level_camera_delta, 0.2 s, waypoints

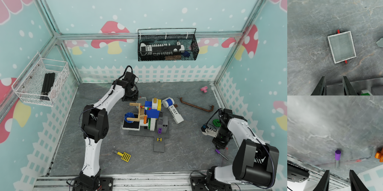R 435 822 306, 15 98 -13, 70 -1 71, 35. L -66 768 603, 20 91 36, 98 -16 -13, 32. Camera 892, 0 77 63, 100 0 0

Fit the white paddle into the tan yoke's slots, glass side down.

L505524498492477513495
